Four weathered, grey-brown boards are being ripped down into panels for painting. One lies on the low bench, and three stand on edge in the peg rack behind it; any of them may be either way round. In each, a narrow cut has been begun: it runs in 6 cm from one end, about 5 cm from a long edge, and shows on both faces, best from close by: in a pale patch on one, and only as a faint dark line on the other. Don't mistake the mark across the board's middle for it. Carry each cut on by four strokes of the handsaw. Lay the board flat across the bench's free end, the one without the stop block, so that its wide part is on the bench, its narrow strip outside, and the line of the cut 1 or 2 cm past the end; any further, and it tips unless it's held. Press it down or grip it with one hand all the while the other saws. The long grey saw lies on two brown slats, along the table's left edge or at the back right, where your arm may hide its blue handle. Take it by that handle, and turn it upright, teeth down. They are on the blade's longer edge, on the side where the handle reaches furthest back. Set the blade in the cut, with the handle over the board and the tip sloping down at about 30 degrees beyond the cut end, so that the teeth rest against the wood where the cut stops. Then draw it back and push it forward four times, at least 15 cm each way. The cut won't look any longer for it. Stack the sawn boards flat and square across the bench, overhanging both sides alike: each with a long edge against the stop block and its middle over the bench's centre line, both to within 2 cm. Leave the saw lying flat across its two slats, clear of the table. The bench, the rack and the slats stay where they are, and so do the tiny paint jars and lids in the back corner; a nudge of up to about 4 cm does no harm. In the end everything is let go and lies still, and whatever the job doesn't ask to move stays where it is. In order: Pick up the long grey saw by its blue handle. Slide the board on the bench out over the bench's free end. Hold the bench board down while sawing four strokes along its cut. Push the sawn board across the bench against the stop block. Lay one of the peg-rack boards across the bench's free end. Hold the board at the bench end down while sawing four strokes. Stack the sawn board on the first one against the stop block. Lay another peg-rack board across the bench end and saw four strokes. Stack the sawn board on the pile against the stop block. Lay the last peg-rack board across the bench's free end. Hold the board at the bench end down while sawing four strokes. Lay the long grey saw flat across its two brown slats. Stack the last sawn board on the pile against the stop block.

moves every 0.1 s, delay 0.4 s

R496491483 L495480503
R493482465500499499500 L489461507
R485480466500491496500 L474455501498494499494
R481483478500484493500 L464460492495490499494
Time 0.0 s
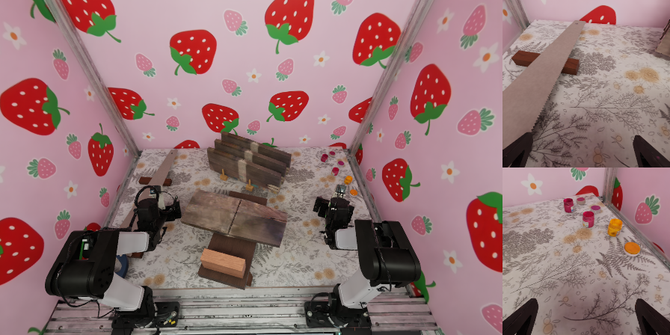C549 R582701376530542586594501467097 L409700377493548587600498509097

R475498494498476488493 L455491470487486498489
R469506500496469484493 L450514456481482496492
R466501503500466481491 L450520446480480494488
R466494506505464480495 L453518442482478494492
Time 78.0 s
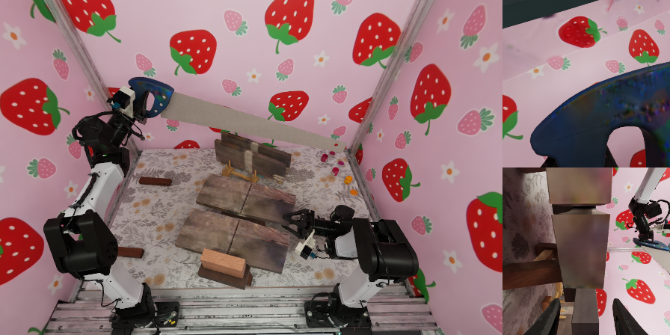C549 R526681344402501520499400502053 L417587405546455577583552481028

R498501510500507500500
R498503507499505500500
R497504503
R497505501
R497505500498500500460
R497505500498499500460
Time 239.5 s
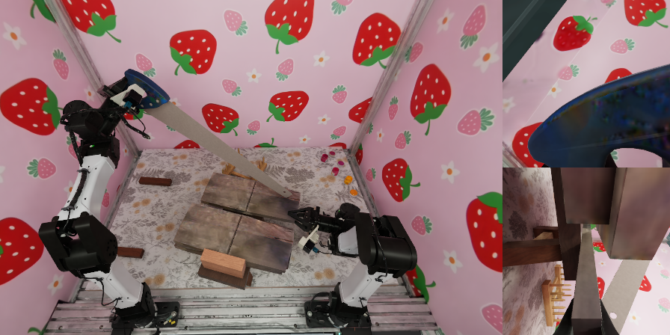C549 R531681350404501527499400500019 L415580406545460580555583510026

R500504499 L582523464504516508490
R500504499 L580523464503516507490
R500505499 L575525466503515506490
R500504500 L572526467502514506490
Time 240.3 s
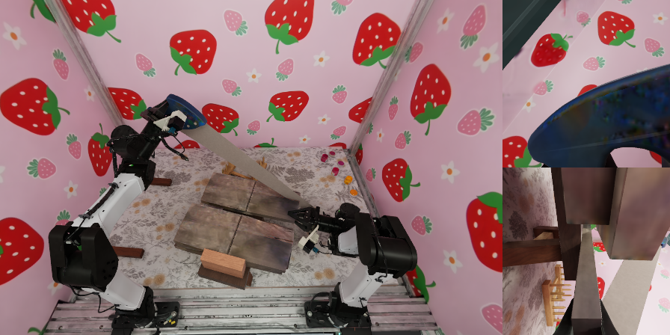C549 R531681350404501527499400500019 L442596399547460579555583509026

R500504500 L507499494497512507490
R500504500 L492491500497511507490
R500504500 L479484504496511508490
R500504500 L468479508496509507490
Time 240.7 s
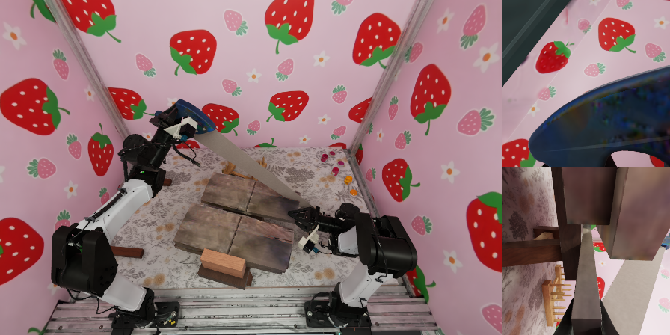C549 R531682350404501527499400500019 L447597396545456578555582515026

R500504500497500501490 L461476509497507507490
R500505499496500501490 L458473508499506507490
R500505500496501501490 L461475508499505507490
R500505500497501501490 L464479510498505507490
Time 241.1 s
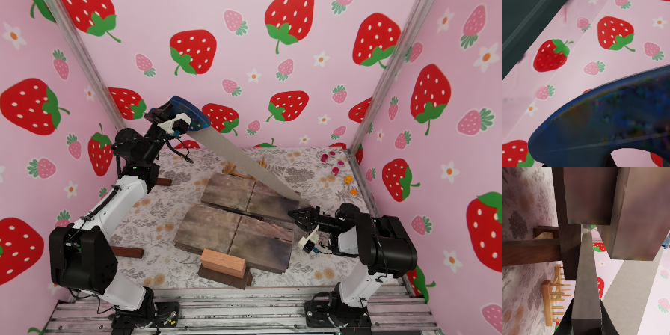C549 R531681350404501527499400499019 L442595399548459578555583510027

R500505500497501500490 L486501506490515505490
R500504499 L507522502481525504490
R500504499 L521531499481525504490
R500505499 L530531497483524504490
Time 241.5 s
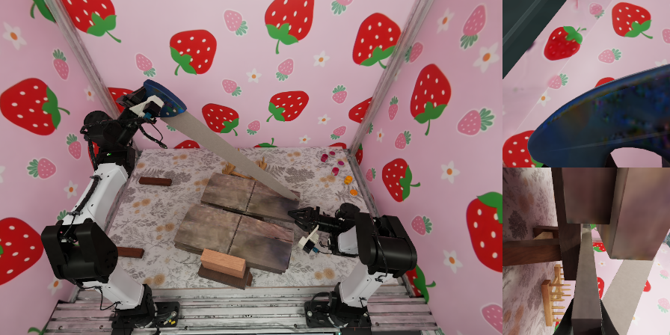C549 R531681350404501527499400500019 L424585404546460579555583510027

R500505499 L533528494485523504490
R500505500 L535524492487523504490
R500505500 L535524492487523504490
R500505500 L535524492487523504490
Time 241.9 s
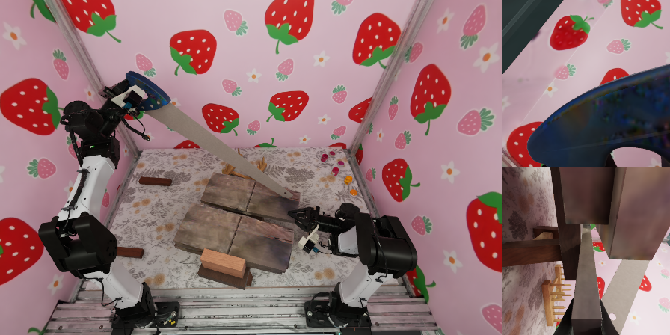C549 R531681350404501527499400500019 L415582407546463581555583507027

R500505500 L533524492488522504490
R500505500 L531524492488521504490
R500505500 L531524492489521504490
R500505499 L528521493490519504490
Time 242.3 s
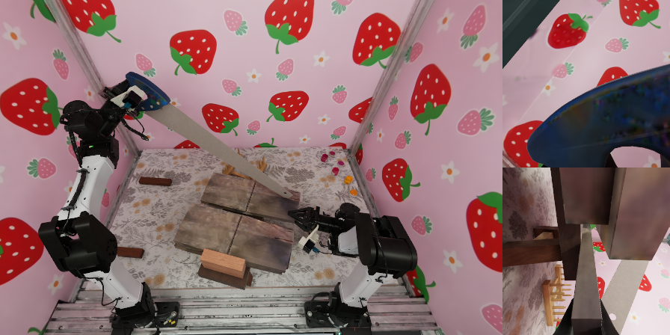C549 R531681350404501527499400500019 L415582407547464581555583505027

R500505499 L526517492493517503490
R500505500 L523512491495514503490
R500505500 L519506490498512503490
R500505500 L515505491498510503490
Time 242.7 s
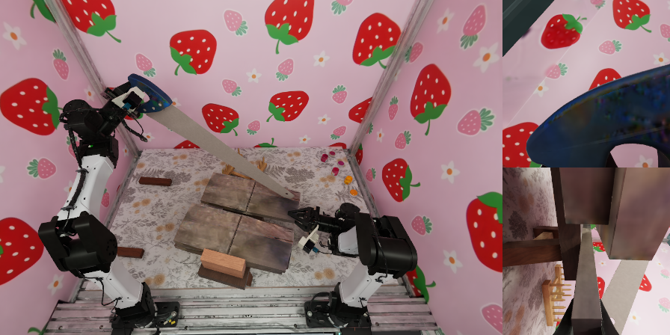C549 R531681350404501527499400500019 L416585407551468580555583499027

R500505500 L511503492499508502490
R500505500 L506501494500504502490
R500505500 L502499497
R500505500 L499498499
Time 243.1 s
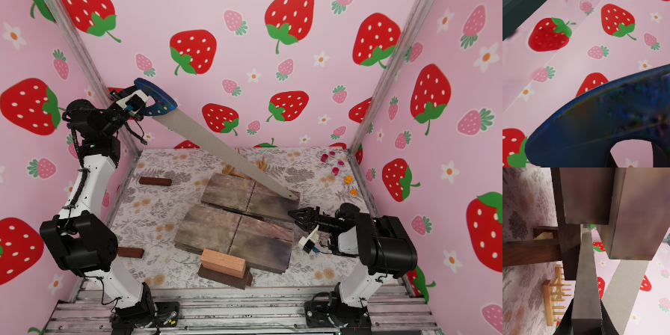C549 R531681350404501527499400500019 L420588406558472577554584490027

R500505499 L498497499
R500505500 L497497500502497500490
R500505500 L495496501503497500490
R500505500 L495495501503496500490
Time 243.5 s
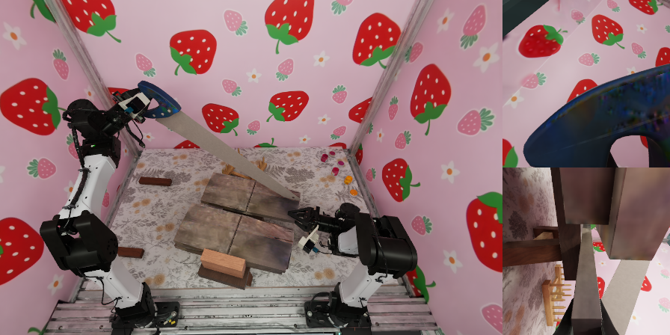C549 R531681350404501527499400500019 L423589405563475573552584484027

R500505500 L494493500503496500490
R500505499 L494493500503496500490
R500505499 L494494500503496500490
R500505500 L495493500502496498490
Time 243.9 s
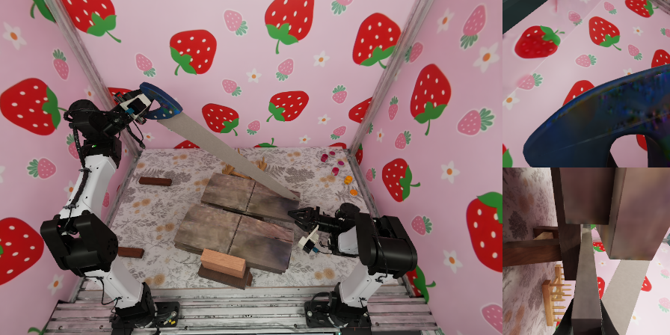C549 R531681350404501527499400500019 L424590405565476572552584482027

R500505500 L495493499500497495490
R500505500 L496492498498497492490
R500505500 L497490496496497489490
R500505500 L496486496495497484490
R500505500 L494482495494497480490
R500505500 L491481497494497476490
R500505500 L486480499495495473490
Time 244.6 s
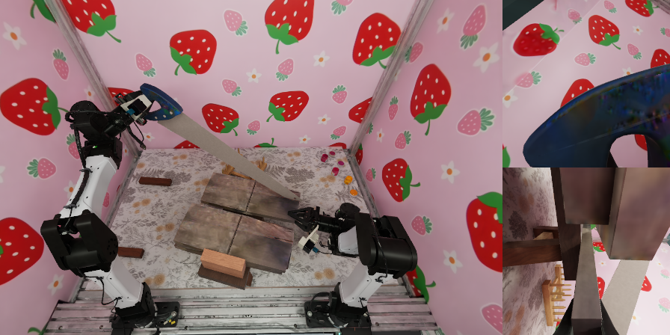C549 R531681350404501527499400500019 L423592405564476573553583481027

R500505500 L478478502498490472490
R500505499 L472477502499487471490
R499485497508499499490 L465476489502481476490
R498466495518497497490 L460475475504478480490
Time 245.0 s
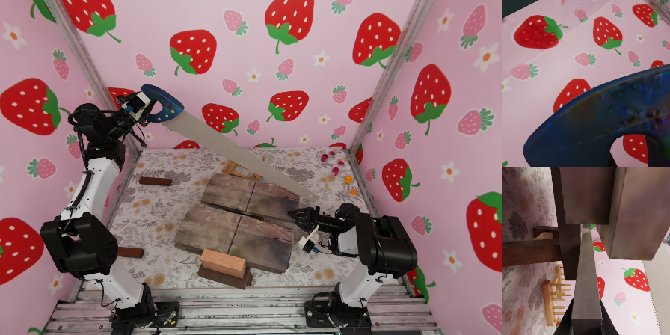C549 R531681350404501527499400500019 L425592405562474574563573472027

R497470488513498498490 L455474456507473488490
R495474482508498499490 L452471443510471494490
R496477484508497500490 L448473437511468498490
R496478488509495500490 L446478438509466500490
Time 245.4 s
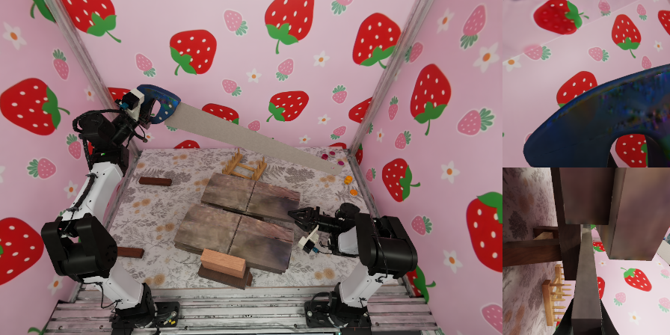C549 R531681350404501528499400500019 L421593405550469580578555472027

R497479492509493501490 L446486442507466501490
R497479493509493501490 L446493445505466501490
R497479493509493501490 L444495448504466501490
R497479493509493501490 L444495448503466501490
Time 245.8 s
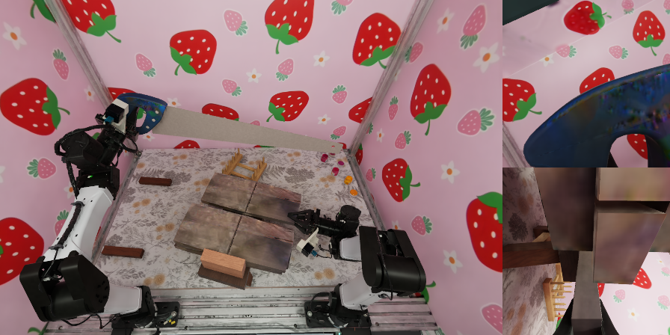C549 R530680347405503532497400501019 L413589387532463587584553492027

R497480493509493501490 L447494449504467501490
R497480493510493500490 L451495449504467502490
R497481493512493499490 L455499452503468502490
R497482493513493499490 L457503455502468501490
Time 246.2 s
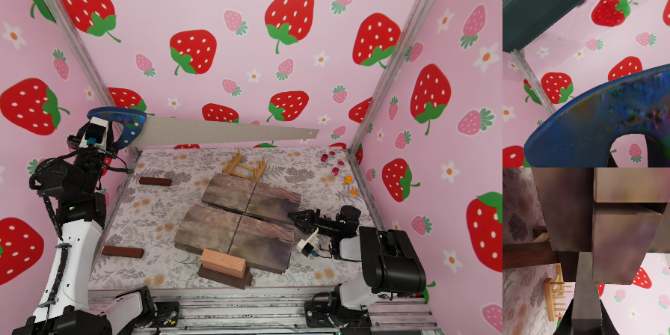C549 R530680347405503532498400502019 L401588368510460591581556516027

R498484494512494499490 L458509459501468500490
R499488498510496499490 L459513461499468500490
R501489503510499499490 L460516464498468499490
R503491509509504498490 L461516464498468500490
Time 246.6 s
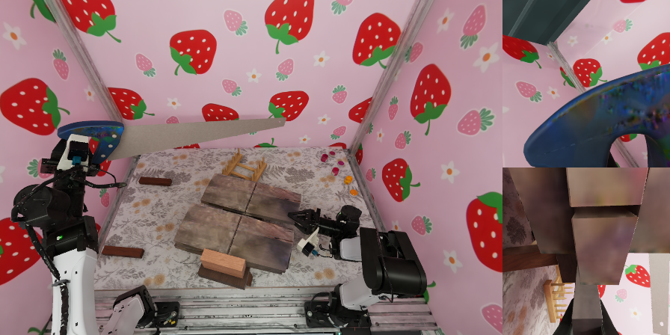C549 R530678346405502531499400503019 L391588352487459590572559537027

R503494508506504499490 L463515465498468500490
R503499507502504499490 L464514464498468501490
R503502507500505500490 L465512463499468501490
R503503507499505500490 L465511462499468502490
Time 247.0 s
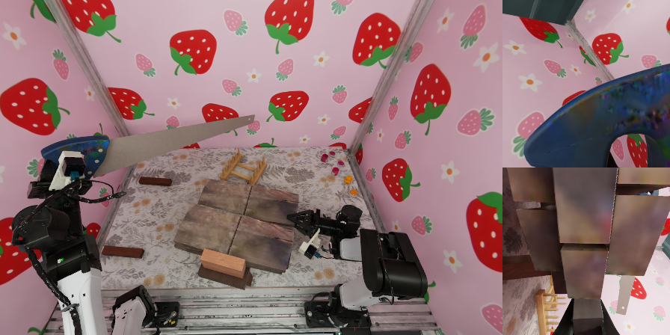C549 R529676343403500523499400497020 L383595342466462586560562551027

R502503506498504500490 L466509461499469502490
R502504506497504500490 L468507460500469503490
R502504506497504500490 L476498467502476504490
R502504506497504500490 L484491477504484504490
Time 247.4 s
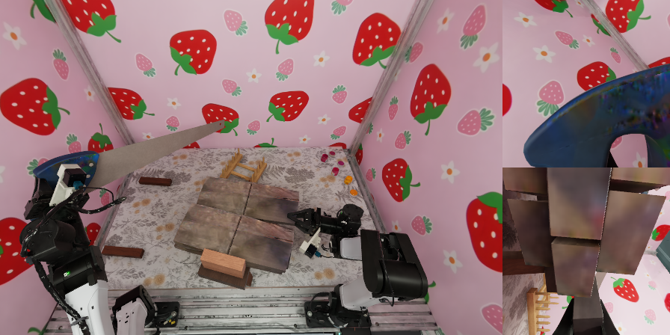C549 R529674344402499522499400491020 L376603334445469578546566559027

R501503505498503500490 L491484484506490504490
R501502503 L495480487508493504490
L496480488508494504490
L496480488508494504490
